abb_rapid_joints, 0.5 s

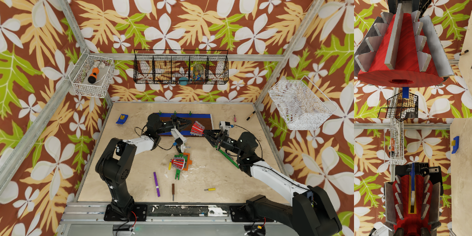R joints 20 67 31 37 -40 90, 299 -78 259, 50 87 0, 1 -1 -100, 16. L joints -23 103 55 56 56 86, 368 -3 252, 19 -98 8, 6 -7 -100, 0. Camera -109 64 874, 63 0 -78, 0 -100 1
T_ROB_R: MoveAbsJ [19.9,67.3,31.1,37.4,-39.8,89.7], vmax, fine, tool0;
T_ROB_R: g_MoveTo 15.9;
T_ROB_L: MoveAbsJ [-23.0,103.0,55.4,55.9,55.7,86.5], vmax, fine, tool0;
T_ROB_L: g_MoveTo 0.0;

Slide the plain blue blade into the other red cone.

T_ROB_R: MoveAbsJ [19.9,67.3,30.8,37.4,-39.8,89.7], vmax, fine, tool0;
T_ROB_R: g_MoveTo 0.0;
T_ROB_L: MoveAbsJ [-23.4,103.6,56.6,55.0,54.3,85.8], vmax, fine, tool0;
